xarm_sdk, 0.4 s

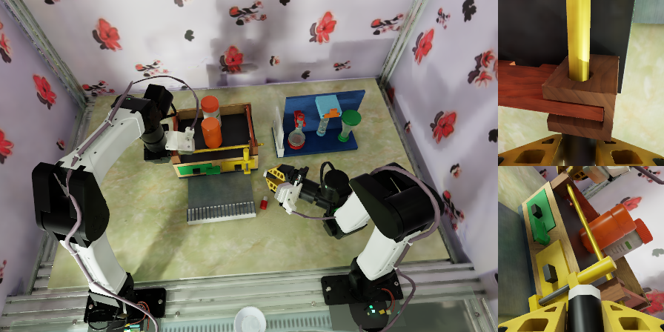R 289 -95 121, 53 85 -4, 50 -27 83, 19. L 381 212 123, 20 8 -98, -98 -6 -21, 18. Camera -117 -19 841, 52 -2 -85, -7 -100 -2
right.set_servo_cartesian([289.3, -95.0, 121.0, 93.1, -34.3, 146.3])
right.set_gripper_position(170)
left.set_servo_cartesian([380.7, 212.4, 123.4, -168.0, 3.7, -85.9])
left.set_gripper_position(162)

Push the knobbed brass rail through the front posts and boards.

right.set_servo_cartesian([371.2, -141.3, 116.0, 91.1, -3.8, 166.8])
right.set_gripper_position(61)
left.set_gripper_position(0)
